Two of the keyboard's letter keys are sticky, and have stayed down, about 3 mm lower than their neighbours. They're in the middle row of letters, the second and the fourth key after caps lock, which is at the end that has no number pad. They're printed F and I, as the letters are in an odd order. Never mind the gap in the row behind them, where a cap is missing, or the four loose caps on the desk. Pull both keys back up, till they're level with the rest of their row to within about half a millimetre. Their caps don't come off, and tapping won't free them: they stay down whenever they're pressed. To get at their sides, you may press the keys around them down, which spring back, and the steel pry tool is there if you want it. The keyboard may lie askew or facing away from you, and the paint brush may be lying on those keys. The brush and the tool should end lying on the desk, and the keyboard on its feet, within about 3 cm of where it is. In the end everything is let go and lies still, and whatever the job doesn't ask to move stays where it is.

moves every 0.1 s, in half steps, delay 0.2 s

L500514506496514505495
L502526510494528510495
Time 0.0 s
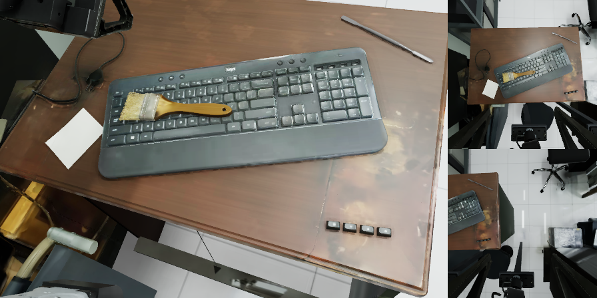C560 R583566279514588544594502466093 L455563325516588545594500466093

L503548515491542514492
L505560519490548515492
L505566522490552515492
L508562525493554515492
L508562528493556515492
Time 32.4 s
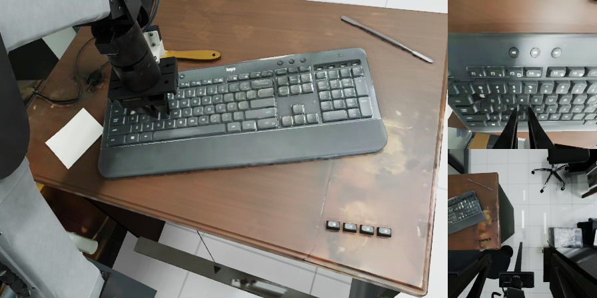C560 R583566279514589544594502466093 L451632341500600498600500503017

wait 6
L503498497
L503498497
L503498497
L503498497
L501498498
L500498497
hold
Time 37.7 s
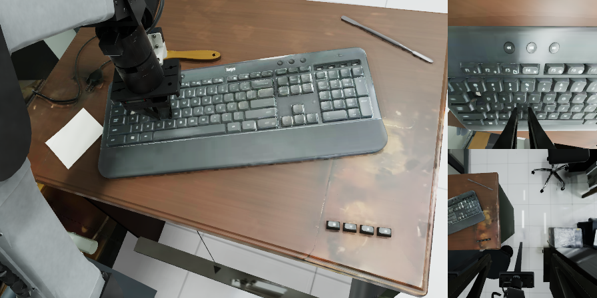C560 R583566279514589544594502466093 L452632340499600497600501503017

L500522500
L500520500
L500516500
L500516500
L500516500
L500516500
L500516500
L500516500
L500516500
L500516500
L500516500
L500516500
L500514500498500499491
L500512500500500500491
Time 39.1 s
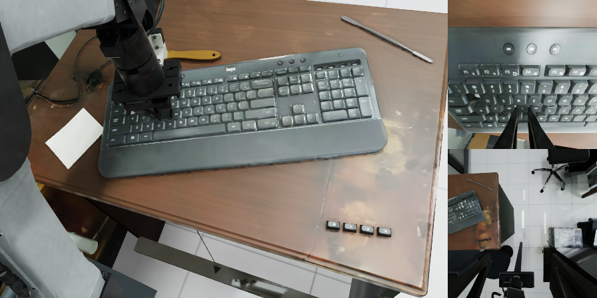C560 R583566279514589544594502466093 L452632341499600498600501503016

L500508500498500499493
L500504500498500499493
L500496500498500499493
L502486501
L502484501
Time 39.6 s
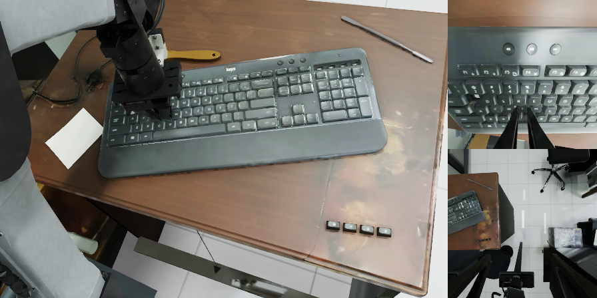C560 R583566279514589544594502466093 L452633341499600498600501503015

L500482503
L502484504
L502484504
L502482504
L502482504
L502486504
L502490504
L502490504
L502490504
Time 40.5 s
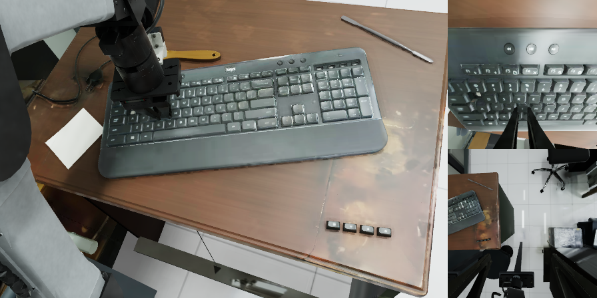C560 R583566279514589544594502466093 L452632341499600498600501503015

L502492504
L500496503
L500498503
L500498503
hold
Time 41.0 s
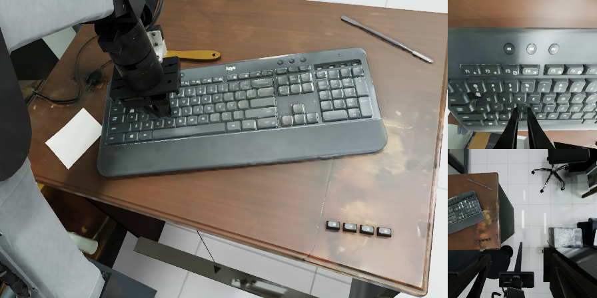C560 R583566279514589544594502466093 L452631341499600497600501503015

hold
hold
L500498503
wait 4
L500500503
L500502503
L500502503502500501514
L502500501502500501506
L498490499500500503512
L489482491498500506505
L466484487495500509492
L449490480494500510487
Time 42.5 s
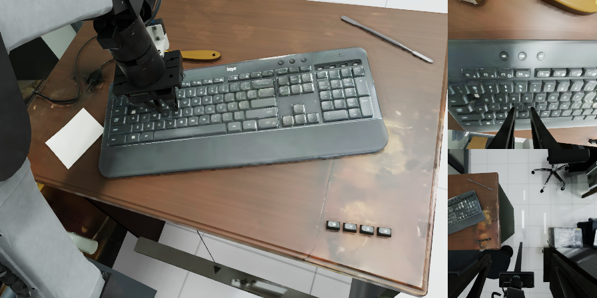C560 R583566279514589544594502466093 L454629343504600501600496503029

L438500474490500512493
L435506471490500512500
L445510472490502512500
L458516472490504512500
L466524472490504512500
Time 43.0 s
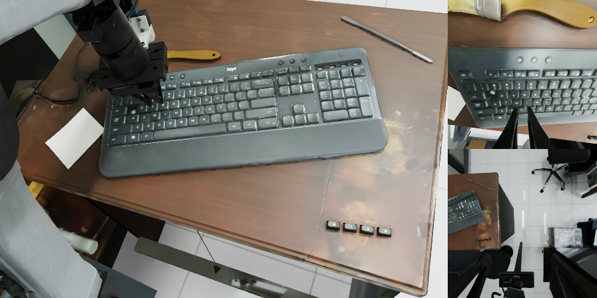C560 R583566279514589544594502466093 L448626344504600503600495504016

L469530471488502511500
L472530471488500511500
L474534472488500511500
L476540472488500511500
L478540471487500512500
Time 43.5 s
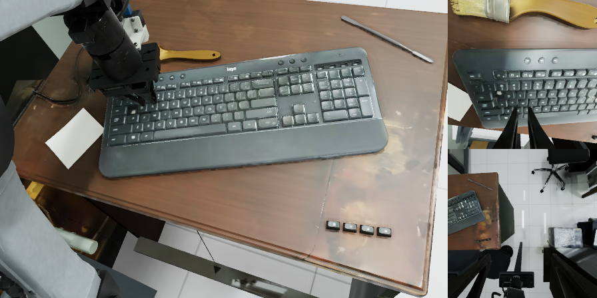C560 R583566279514589544594502466093 L447626345504600503600495503016

L478538471487500512500
L476534472487500512500
L478534471487500512500
L476534469487500512500
L477534468485500511500
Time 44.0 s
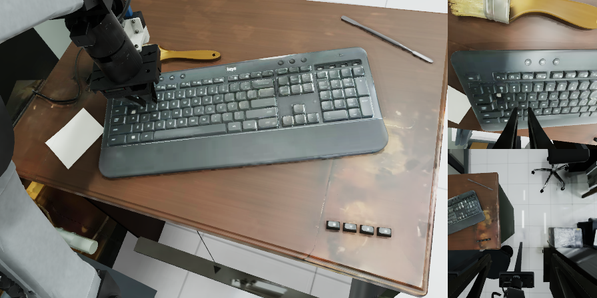C560 R583566279514589544594502466093 L447627345505600504600495503016

L479528475488500511500
L483518486492500509500
L488514490494500508500
L492508494495500503500
L497504495
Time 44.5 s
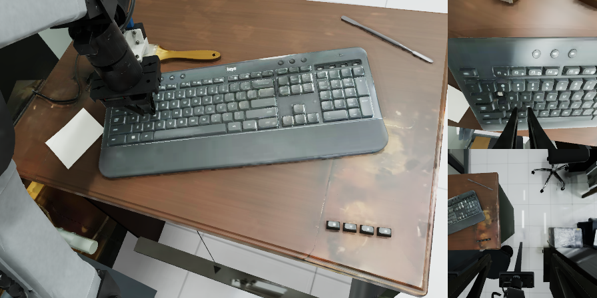C560 R583566279514589544594502466093 L445630342501600500600499502016

L498502496
hold
hold
hold
hold
hold
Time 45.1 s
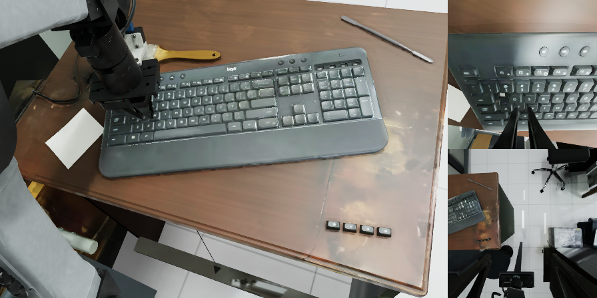C560 R583566279514589544594502466093 L444631341500600498600500502016

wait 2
L496500502
L492504504
L490504502
L493502502
L497502503
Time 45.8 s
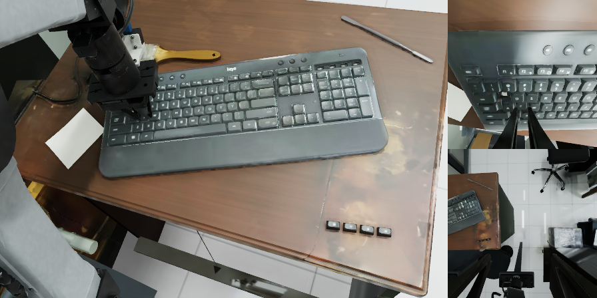C560 R583566279514589544594502466093 L443631341500600498600500503016

hold
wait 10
L500506503
L500512503
L500514503
L499518502
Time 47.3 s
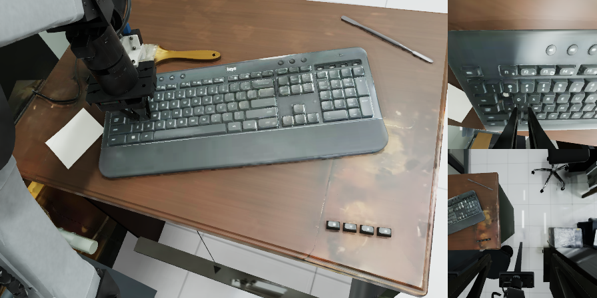C560 R583566279514589544594502466093 L443632341500600497600500502016

L500520500
L500518500
L500518500
L500518500
L500518500
L500518500
L500518500
L500518500
L500518500
L500518500
L500518500
L500518500
L500518500
L500518500
L500516500502498501491
L500514500502498501491
L500510500500498500493
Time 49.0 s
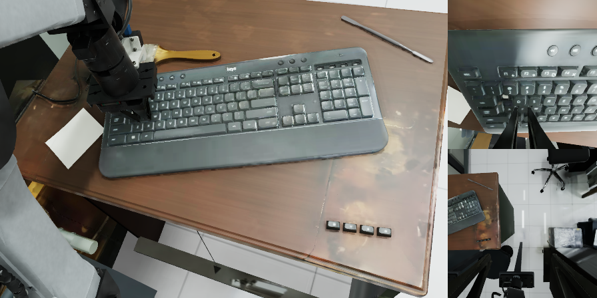C560 R583566279514589544594502466093 L443632341500600497600500502016

L500506500500500500493
L500500500500500500493
L499492502
L500490503
L499488504
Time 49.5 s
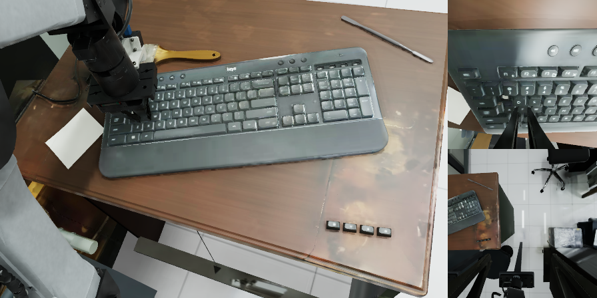C560 R583566279514589544594502466093 L443633341500600497600500502015

L499488504
L499488504
L499488504
L499488504
L499488504
L499490504
L499494504
L499496504
L499496504
L500496506
